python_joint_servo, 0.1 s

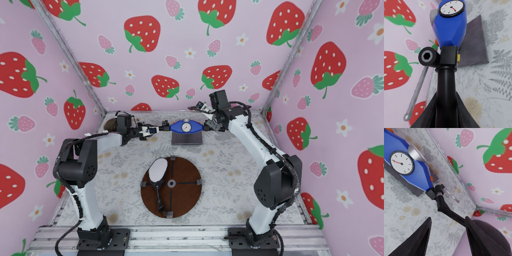R joints 20 103 98 -45 12 -39, 470 -174 235, 65 2 -76, 62 -59 52, 60. L joints -4 119 74 8 41 77, 515 156 102, 55 -70 -46, -72 -11 -68, 29. Camera -51 -57 802, 63 0 -77, -1 -100 0
right.servo_j([0.344, 1.804, 1.710, -0.779, 0.203, -0.682])
right.gripper.move(0.060)
left.servo_j([-0.072, 2.083, 1.293, 0.137, 0.708, 1.351])
left.gripper.move(0.029)

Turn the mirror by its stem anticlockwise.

right.servo_j([0.340, 1.788, 1.708, -0.806, 0.208, -0.644])
left.servo_j([-0.073, 2.072, 1.285, 0.146, 0.687, 1.340])
left.gripper.move(0.000)
